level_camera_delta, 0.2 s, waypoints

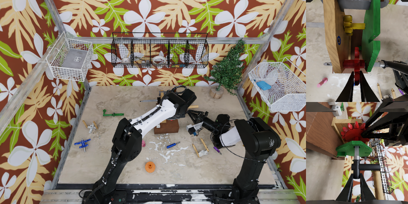R 214 735 540, -74 2 67, -1 -100 2, 15. L 106 713 513, -3 87 49, 100 -1 8, 9. Camera 874, 0 77 64, 100 0 0

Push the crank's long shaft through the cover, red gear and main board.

R483501496499496501485 L500500500500500500491
